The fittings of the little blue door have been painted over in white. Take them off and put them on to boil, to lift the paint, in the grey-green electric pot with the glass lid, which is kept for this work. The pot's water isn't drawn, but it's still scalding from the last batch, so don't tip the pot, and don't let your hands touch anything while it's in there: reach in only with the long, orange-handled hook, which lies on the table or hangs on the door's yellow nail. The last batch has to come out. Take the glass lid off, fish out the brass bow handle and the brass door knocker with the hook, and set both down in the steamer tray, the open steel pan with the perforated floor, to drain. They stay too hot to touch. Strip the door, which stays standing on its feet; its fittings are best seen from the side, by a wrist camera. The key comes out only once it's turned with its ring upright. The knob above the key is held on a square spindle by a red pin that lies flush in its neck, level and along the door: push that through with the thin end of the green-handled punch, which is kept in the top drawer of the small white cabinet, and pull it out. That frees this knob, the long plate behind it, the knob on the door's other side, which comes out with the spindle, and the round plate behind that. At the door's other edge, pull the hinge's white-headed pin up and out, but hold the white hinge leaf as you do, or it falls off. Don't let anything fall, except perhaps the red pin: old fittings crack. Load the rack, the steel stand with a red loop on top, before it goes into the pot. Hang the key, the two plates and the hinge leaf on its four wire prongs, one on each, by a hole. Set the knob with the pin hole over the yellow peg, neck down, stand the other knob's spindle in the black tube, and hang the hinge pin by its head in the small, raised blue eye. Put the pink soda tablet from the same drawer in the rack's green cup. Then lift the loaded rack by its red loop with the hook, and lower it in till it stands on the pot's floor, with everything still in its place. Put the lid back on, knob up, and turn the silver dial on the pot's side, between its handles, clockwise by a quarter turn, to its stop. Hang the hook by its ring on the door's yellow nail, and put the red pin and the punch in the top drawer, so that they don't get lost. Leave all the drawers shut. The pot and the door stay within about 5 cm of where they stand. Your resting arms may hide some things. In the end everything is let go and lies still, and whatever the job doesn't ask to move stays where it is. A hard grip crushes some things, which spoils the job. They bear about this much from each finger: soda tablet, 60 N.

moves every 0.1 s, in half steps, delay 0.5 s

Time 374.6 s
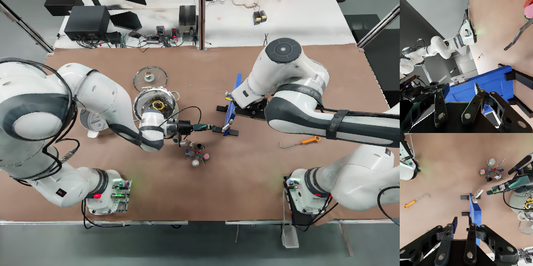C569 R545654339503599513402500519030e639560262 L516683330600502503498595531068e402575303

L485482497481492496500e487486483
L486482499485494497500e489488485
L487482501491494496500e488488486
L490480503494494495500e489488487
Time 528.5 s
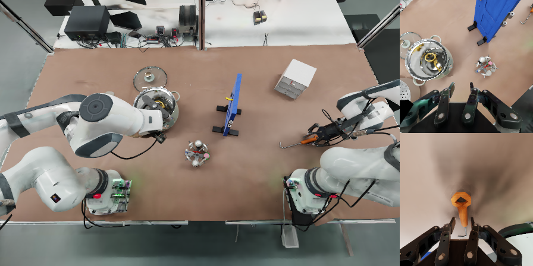C569 R655730327451586485526498403041e653567297 L454663314516597519576500435043e350569234

R497506493504496498500
R499506492
R497504493
R498502496
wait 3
R500500497501498498460
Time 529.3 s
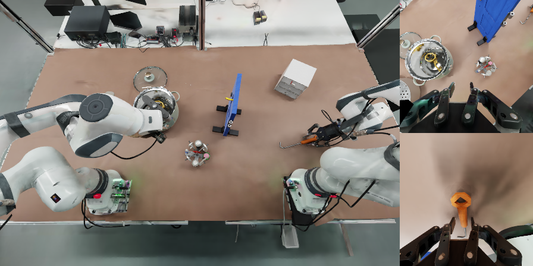C569 R655731327451586486527500404041e653567297 L454663314516597519576500435043e350569234

R500500497501500498460
R500498500500500500461
R500498500500500500478
R500498500500500500480
R500498500500500500480
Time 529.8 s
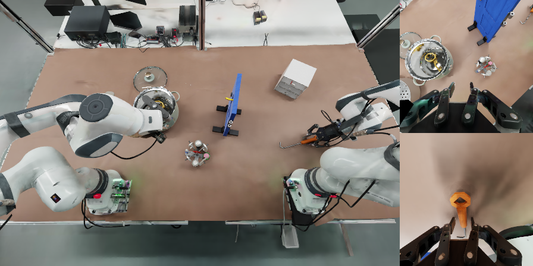C569 R655731326451586486528500404040e653567297 L454663314516597519576500435043e350569234

R500498500500500500480
hold
hold
hold
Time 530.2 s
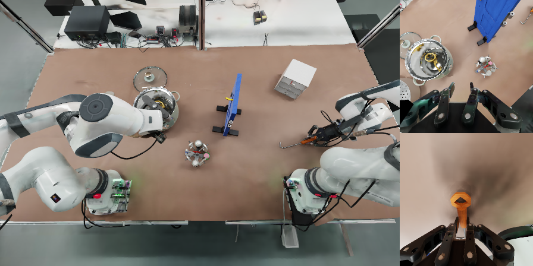C569 R655731326452587486528500404020e653566297 L454663314516597519576500435043e350569234

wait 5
R500482500
R500466500
R500432503
R499400504
R501366516
R505346524
R508332530
R509328536
R512330538
R512332538496502495490
R513346534496500495490
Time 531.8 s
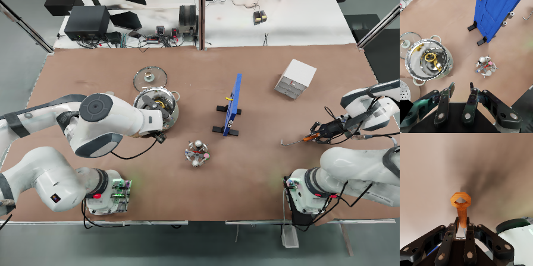C569 R653721329450586486529501404020e647563289 L454663314516597519576500435043e350569234

R512360531495500494490
R512390521494500495490
R512414514492500494490
R513446502492500494490
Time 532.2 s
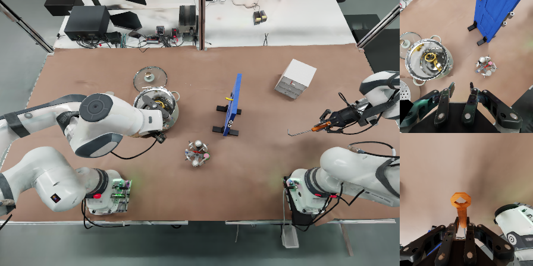C569 R653698336450586488528503404020e636560272 L454663314516597519576500435043e350569234

R514468495492502494490
R514480488492502494490
R512482487492502494490
R512482487492502494490
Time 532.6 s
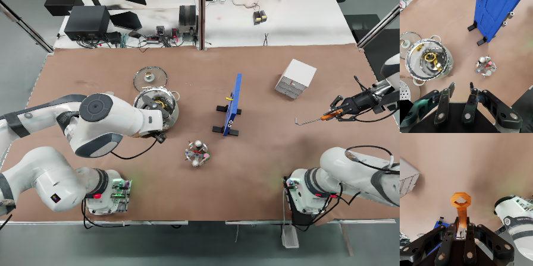C569 R652679343450586489528504404020e630560264 L454663314516597519576500435043e350569234

R512482487492500494490
R512482487492500494490
R512482487492500494490
R512482487492500494490
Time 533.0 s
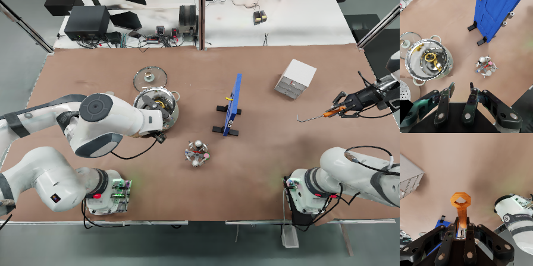C569 R653676344450586489528504404020e630560263 L454663314516597519576500435043e350569234

R512482487492502494490
R511484491494502495490
R507488493
R506492495
R505494494
R505494494
R505494494
R505494494
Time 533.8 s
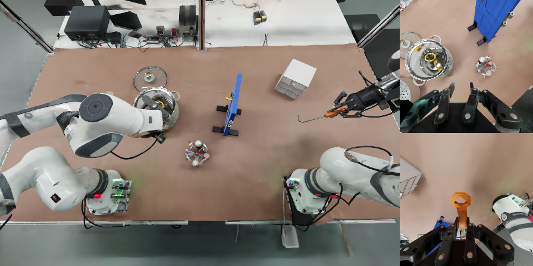C569 R653674343451586487528501404020e630560263 L454663314516597519576500435043e350569234

R505494494
R505494496
R504494498
R504496498
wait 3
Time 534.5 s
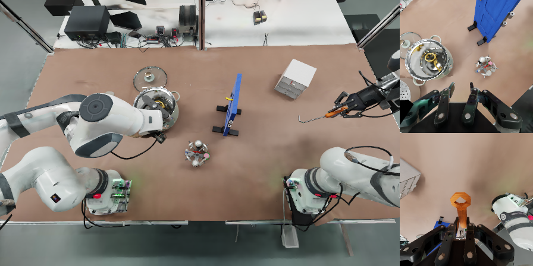C569 R654674343452586486528500404020e630560263 L454663314516597519576500435043e350569234

R500500500500498500490e500500500
R493500500501490498490e501500498
R480504500504476498490e502500497
R464506501506460495490e505500494
R449508502509442494490e509500491
R438512504512426494490e511500491
R429514506512412494490e514500491
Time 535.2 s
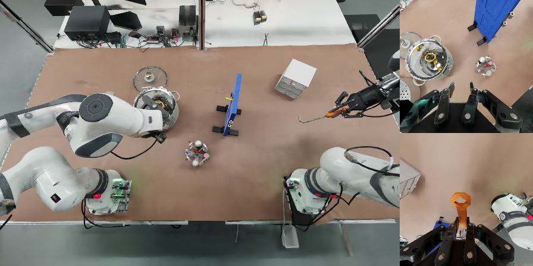C569 R654674342452587485528499404020e629560262 L454663314516597519576500435043e350569234

R422514505515402493490e516500492
R416516506516390495490e519500491
R411516507518382496490e521500491
R406514506517372497490e525500493
